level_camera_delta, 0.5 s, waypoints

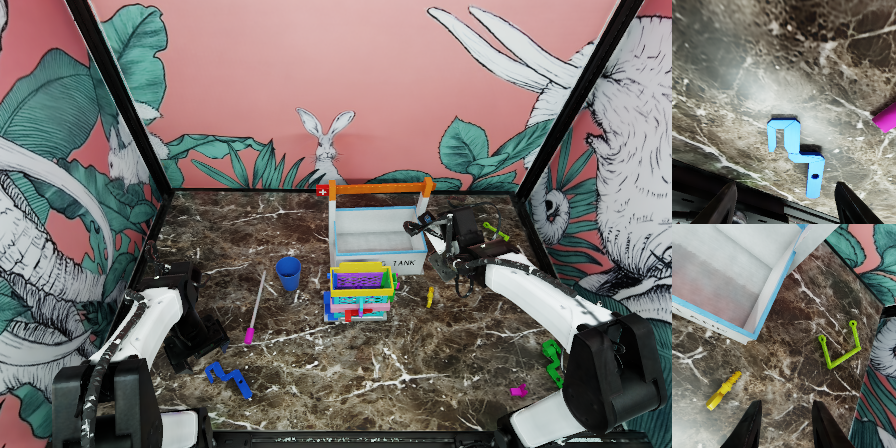R 275 727 520, 12 78 62, 80 -44 41, 35. L -266 810 303, 8 99 -10, 81 0 59, 67. Camera 887, 1 76 64, 100 -1 0

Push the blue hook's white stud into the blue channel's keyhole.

R500500500500500500501 L504559490499500500501
